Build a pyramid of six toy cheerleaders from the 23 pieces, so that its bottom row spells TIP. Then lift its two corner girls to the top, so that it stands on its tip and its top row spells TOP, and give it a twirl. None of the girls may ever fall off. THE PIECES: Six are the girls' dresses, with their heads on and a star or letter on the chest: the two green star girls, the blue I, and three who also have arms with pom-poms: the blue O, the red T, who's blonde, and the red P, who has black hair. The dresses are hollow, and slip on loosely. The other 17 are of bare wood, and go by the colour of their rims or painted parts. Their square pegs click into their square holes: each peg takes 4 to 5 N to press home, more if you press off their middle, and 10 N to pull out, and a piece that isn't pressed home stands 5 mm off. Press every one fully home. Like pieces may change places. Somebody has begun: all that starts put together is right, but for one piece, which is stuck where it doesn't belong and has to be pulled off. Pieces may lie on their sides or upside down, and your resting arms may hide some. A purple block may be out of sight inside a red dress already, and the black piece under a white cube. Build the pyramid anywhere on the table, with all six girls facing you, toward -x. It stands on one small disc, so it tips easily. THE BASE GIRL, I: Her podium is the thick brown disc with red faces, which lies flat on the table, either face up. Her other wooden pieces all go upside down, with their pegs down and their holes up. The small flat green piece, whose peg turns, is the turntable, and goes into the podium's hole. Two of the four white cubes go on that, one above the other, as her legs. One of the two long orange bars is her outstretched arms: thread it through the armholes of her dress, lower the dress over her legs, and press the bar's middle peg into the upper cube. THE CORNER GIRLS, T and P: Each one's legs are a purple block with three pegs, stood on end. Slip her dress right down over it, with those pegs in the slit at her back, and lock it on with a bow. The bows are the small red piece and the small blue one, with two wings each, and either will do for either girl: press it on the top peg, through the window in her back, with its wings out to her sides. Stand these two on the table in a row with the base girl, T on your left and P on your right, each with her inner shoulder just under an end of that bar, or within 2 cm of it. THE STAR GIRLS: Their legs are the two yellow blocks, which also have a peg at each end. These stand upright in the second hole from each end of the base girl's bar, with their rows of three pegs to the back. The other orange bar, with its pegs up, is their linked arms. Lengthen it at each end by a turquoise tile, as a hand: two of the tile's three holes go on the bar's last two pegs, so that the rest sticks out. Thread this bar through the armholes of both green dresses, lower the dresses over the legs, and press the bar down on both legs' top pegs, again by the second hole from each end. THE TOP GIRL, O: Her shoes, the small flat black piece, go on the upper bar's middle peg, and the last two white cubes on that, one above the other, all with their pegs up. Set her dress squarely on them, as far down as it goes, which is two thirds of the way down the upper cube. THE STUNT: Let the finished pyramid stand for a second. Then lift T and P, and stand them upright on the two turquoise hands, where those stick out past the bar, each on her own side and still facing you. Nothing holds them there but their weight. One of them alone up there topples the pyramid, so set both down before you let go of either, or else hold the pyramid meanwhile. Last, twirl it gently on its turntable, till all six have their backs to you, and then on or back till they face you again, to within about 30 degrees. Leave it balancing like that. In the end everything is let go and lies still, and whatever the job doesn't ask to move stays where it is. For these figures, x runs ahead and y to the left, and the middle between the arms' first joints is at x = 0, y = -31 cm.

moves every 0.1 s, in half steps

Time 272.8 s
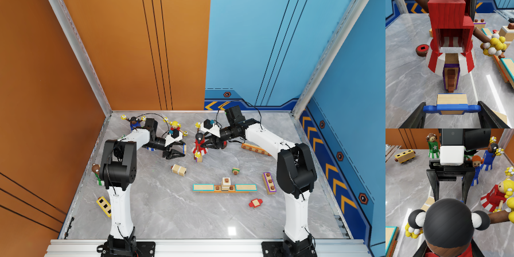C550 R508681383413550500500500600040 L493697384591540500500498400063

R500534504
R500534507
R500538507
R501542506
R501548506
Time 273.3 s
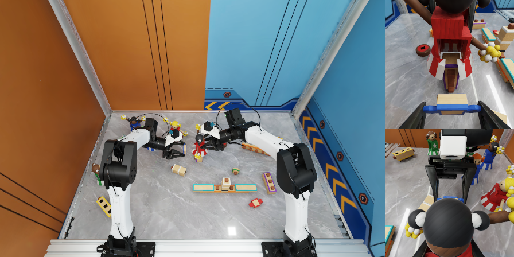C550 R508683383413549501500498600040 L493697384591540500500498400063

R502552504
R501556506
R501558506
R501552506
R502548504
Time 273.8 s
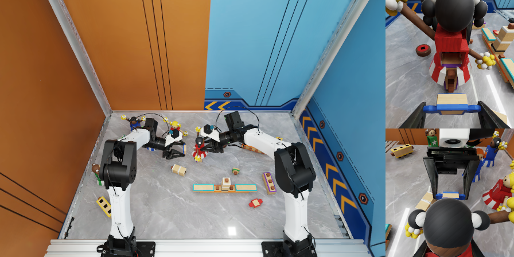C550 R508688383413549501500498600040 L493697384591540500500498400063

R502546504
R504548505495500497490
R502550504493500496490
R502552501492500495490
R502546501493500496490
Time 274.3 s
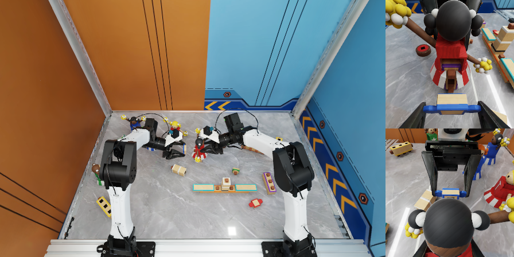C550 R508691383413549501500499600040 L493697384591540500500498400063

R502540501493502496490
R503536502495502497490
R503534502495500497490
R503534502495500497490
R503532502493500496490
R503532502493502496490
R502532501493500496490
R502532501493500496490
R503532502493502496490
R503532502493502496490
R503532502493500496490
R503532502495500497490
R502532501493500496490
R502532501493500496490
R502532501493500496490
R503532502493502496490
R503532502493502496490
R502532501493500496490
R503532502495500497490
R502532501495500497490
R502532501493500496490
R502532501493500496490
R503532502493502496490
R502532501493502496490
R503526499493500496490
R504520498492500495490
R504514498492500495490
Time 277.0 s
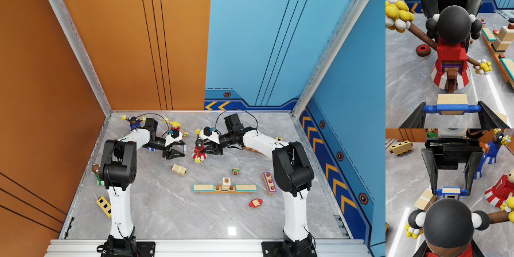C550 R508692383413549500500499600040 L493697384591540500500498400063

R501506498492500495490
R500496504495498497490
R497486508
R497492508
R500504504
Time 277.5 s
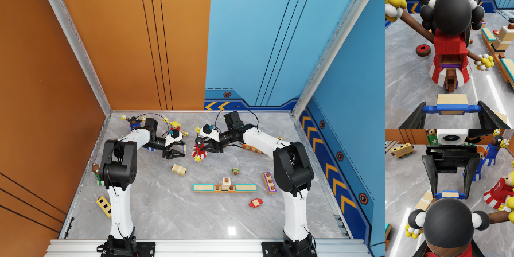C550 R508689384413549500500500600040 L493697384591540500500498400063

R502512501
R501514503
R501512503
R501512503
R500512504
R500512504
R500512504
R500512504
R500512504
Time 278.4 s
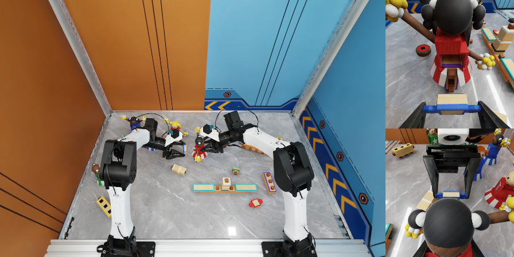C550 R508689383413550499499501600040 L493697384591540500500498400063

R501514503
R501516503
R501516503
R501516503
R501516503
R501516503
R501514503
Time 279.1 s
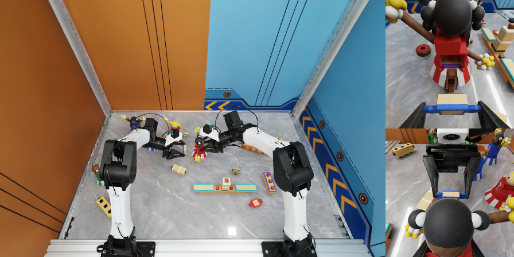C550 R508689383413550499499501600040 L493697384591540500500498400063

R501512503
R501510503
R501510503
R501510503
R501510503
R501510503
R501510503
R502508501
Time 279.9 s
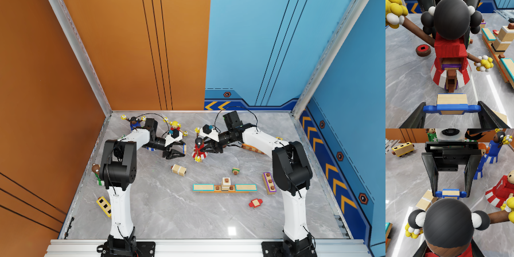C550 R508690384414550498499502600040 L493697384591540500500498400063

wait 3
R502502501502500501490
R502504501
R500508500
R500510500503500502490
R501514498
R502518497
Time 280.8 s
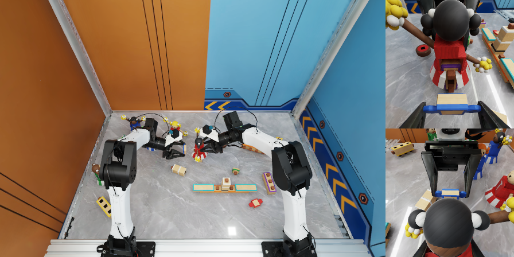C550 R508690384413550498499501600040 L493697384591540500500498400063

R503518495
R502512497
R501508498
R502508497
R502508497
R502508497
R502510497
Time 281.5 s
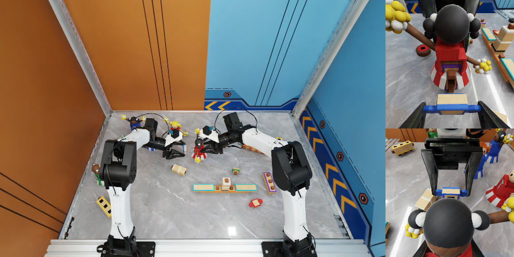C550 R508691384413550499499501600040 L493697384591540500500498400063

R502508497
R501506498
R501504498
R501504498
R501504498
R501504498
R501504498
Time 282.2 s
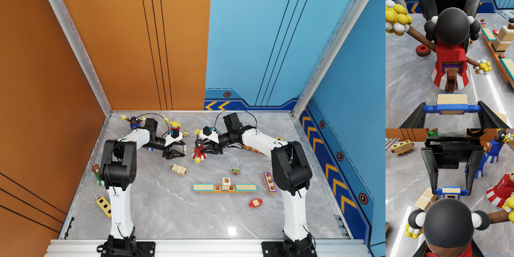C550 R508692383413550499499501600040 L493697384591540500500498400063

R501504498
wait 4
R500502500
R502504501
R502506501
R502510501
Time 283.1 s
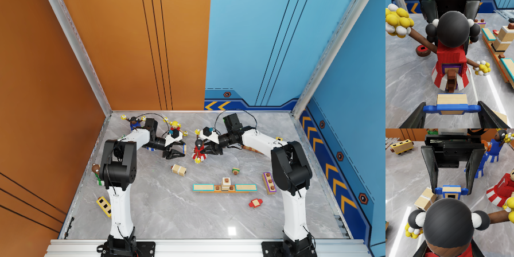C550 R508693383413550499499500600040 L493697384591540500500498400063

R501512498498500499490
R503514499
R503514499
R502512501
R502510501
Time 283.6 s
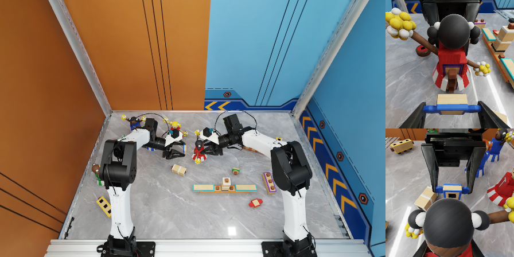C550 R508693383413550499499500600040 L493697384591540500500498400063

R502510501
R502510501
R502510501
R502510501
R502510501
R502508501
R502506501
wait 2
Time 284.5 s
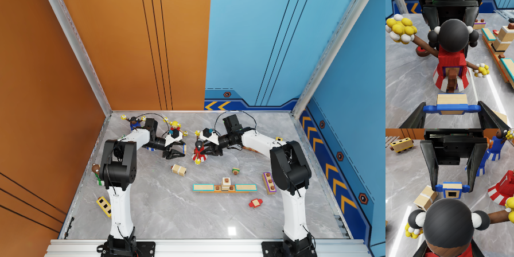C550 R508695383413550498498501600040 L493697384591540500500498400063

hold
R500502500 L500502500501492510490
R502504501 L502502501503482518490
L502504501504474527490
L502496508508468531490
L505496518512468534490
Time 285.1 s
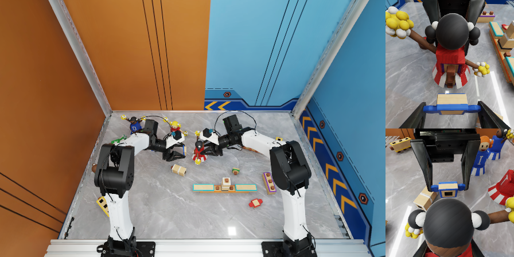C550 R508695383413550498499501600040 L493698383586550509510500401063

L502502520512464534490
L498508522511462535490
L493510522511460535490
L492506523511460535490
L490504522512460534490
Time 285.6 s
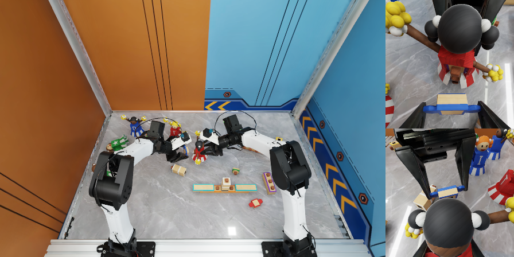C550 R508695383413550498499501600040 L494699383572565525527507404063

L490504522512460534490
L489504521512458534490
L488502523513458535490
L484500521513458535490
L482498521513458535490
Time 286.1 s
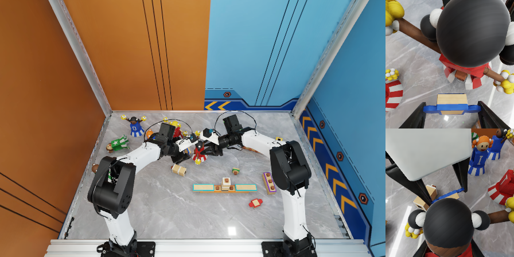C550 R508695383413550498499501600040 L495700384551576539541518411063

L480498520513456535490
L479496518512466526490
L479492518510474518490
L479488518508482510490
L485486516508488505490
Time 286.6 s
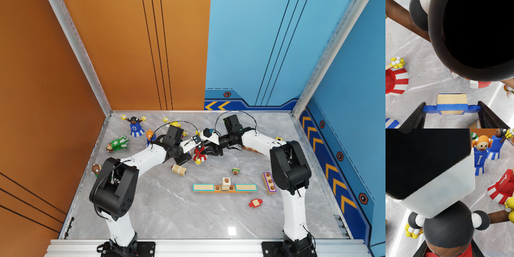C550 R509695383413550499499501600040 L494702384536581546549526417063

L490484515510490504490
L493482515509492501490
L493482515509492501490
L494482513509494501490
L494482513509494501490
L494482513509494501490
L494482513509494501490
L494482513509494501490
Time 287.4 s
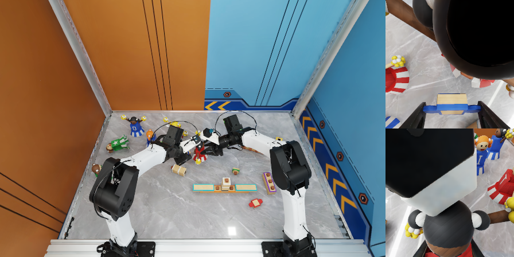C550 R509695383413550499499501600040 L493702385535581547550526417063

L494482513509494501490
L497484512509494501490
L498488511507496500490
L500494507
L501496506
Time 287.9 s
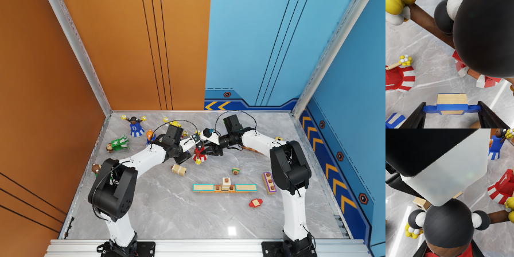C550 R509695383413550499499501600040 L493700386534580550551529419063

L502498504
L502498504
L502498504
L502498504
L502498504
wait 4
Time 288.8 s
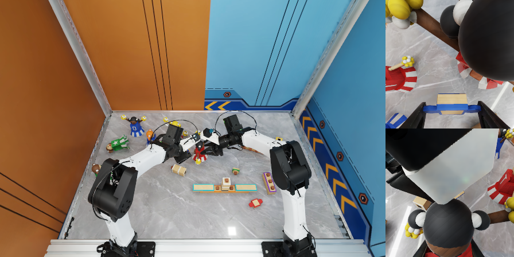C550 R509695383413550499499501600040 L493700387534579551552529420063

hold
hold
L509498494498514492490
L519494489497526479490
L521494485494538468490
L519494481493546462490
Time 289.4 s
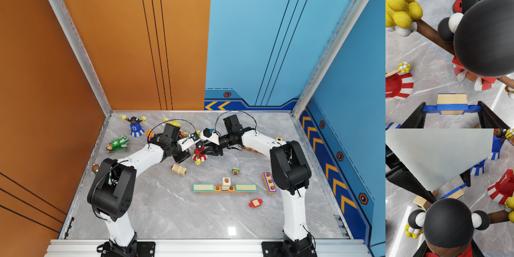C550 R509695383413550499499501600040 L494699386545576546548524415063

L516496479493550460490
L518500476491552459490
L517508473489554458490
L516514472487556456490
L513508475487552456490
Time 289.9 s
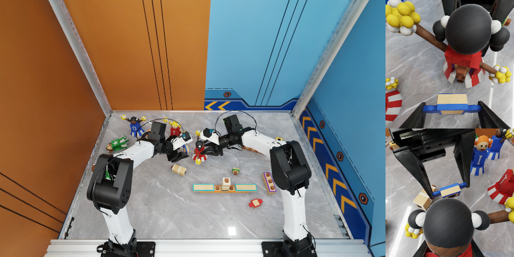C550 R509695383413550499499501600040 L494698385568566531532511406063

L513500475489550458490
L512496477491544459490
L511500479490542460490
L512506481488534466490
L517510485488530471490
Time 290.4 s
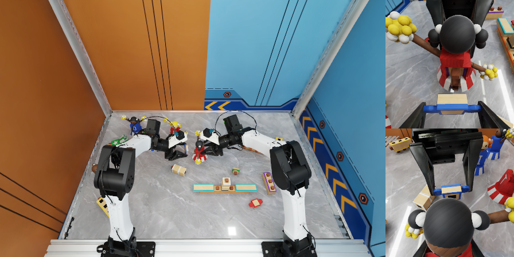C550 R509695383413550499499501600040 L495698385586550511511504401063

L514506483489522476490
L513508487489516481490
L509510489489512484490
L510516495490512486490
L508516495489510488490
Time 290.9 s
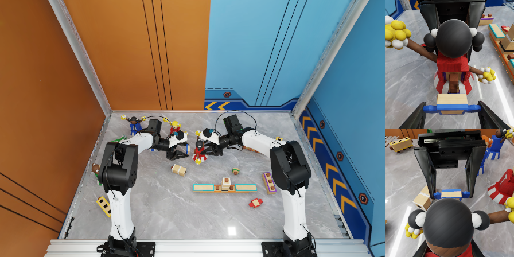C550 R509695383413550499499501600040 L497699385589544505504503400063

L507514493490508489490
L505510489489508491490
L503508488489506491490
L503508488489506491490
L503510488489506491490
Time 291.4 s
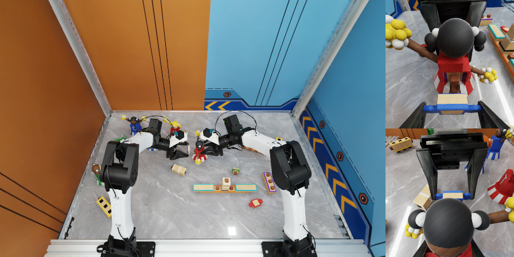C550 R509695383413550499499501600040 L497699385590544504503502400063

L503512488489506491490
L503512488488506492490
L502512489488504492490
L502512489490504494490
L502512489491504492490
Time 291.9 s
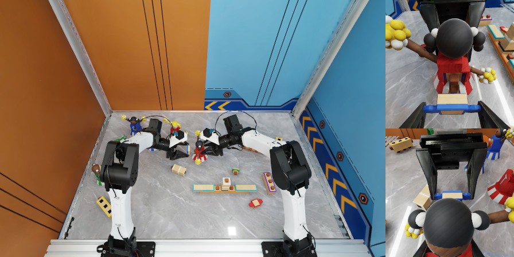C550 R509695383413550499499501600040 L497699385590543503503502400063

L502512489490504494490
L502512489490504494490
L502512489488504492490
L502512489488504492490
L502512489488504492490
L502512489490504494490
L502512489488504492490
L502510489490504494490
L503506492493504493490
L502504494494504494490
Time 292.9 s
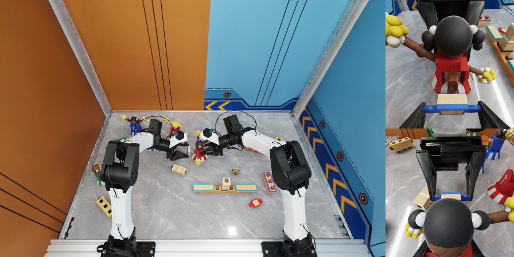C550 R509695383413550499499501600040 L498699384590543502502500400063

L502506494494504494490
L502506494494504494490
L502506494494504494490
L502506494493502496490
L502506494493502496490
L502506494493502496490
L507506493492504495490
L513506494488504492490
L513504494488504492490
L516504494490504494490
L519504493490504494490
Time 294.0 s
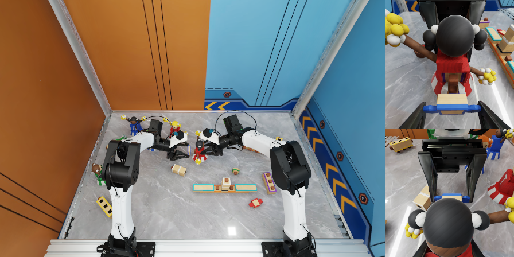C550 R509695383413550499499501600040 L498700385591541501502498400063

L517504492492504495490
L513504494493504496490
L507502497495502497490
L506502499495502497490
L505502496495502497490
L505502496495502497490
L505504496493502496490
L505504496493502496490
L505502496495502497490
L505502496495502497490
L505502496495502497490
L505502496495502497490
L505502496495502497490
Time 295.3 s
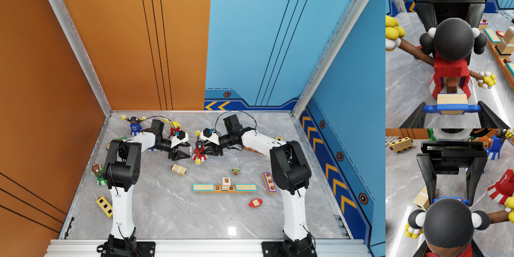C550 R509695383413550499499501600040 L500700384592540499500497400063

L505504496495502497490
L503504495
L502502497
hold
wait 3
L501498498
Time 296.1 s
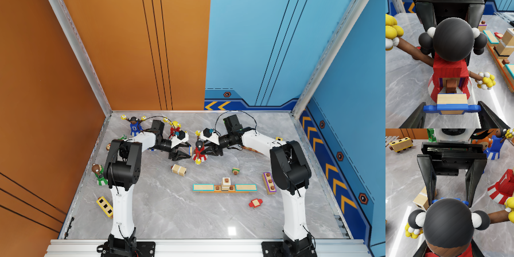C550 R509695383413550499499501600040 L500700384592539498500496400063

L504496498501500503490
L504496498
L503498499
hold
L498498503
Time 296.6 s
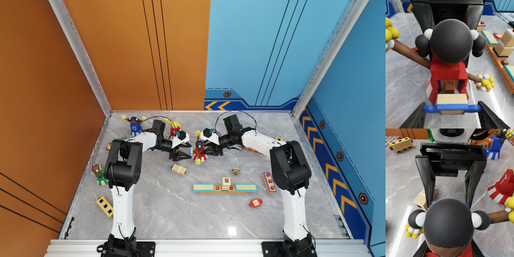C550 R509695383413550499499501600040 L501700383592539497499495400063

L498496503
L498496503
L498498503
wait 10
L500496500
L500494500
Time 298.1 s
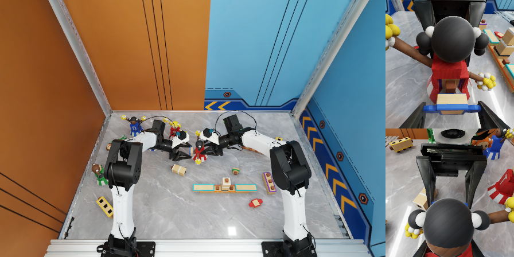C550 R509695383413550499499501600040 L501701384591540498500495400063

L500494500
L500494500
L500494500
L500494500
L500494500
L500494500
L500494500
L500494500
L500494500
L500494500
L501494498
L501494498
L500494500
L500496500
L500494500
L501496498
L500496500
L500496500
L500494500
L501496498
L500496500
L500496500
L500496500
L501496498
L500496500
L500496500
L500496500
L501496498
L500496500
L500496500
L500496500
L501496498
L500496500
L502494501503502499490
L504492500504502500490
L504492500
L503494499
L500494500
L500496500
L500496500
L500496500
L500496500
L500496500
L500496500
hold
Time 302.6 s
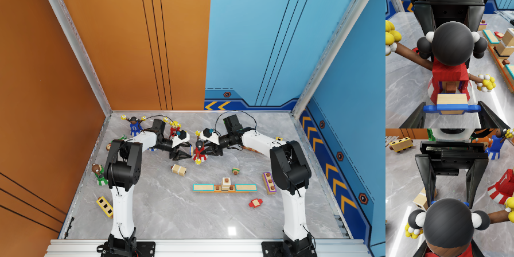C550 R509695383413550499499501600040 L501700384591540498499496400063

hold
hold
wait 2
L503500502
L505500503
L508500503
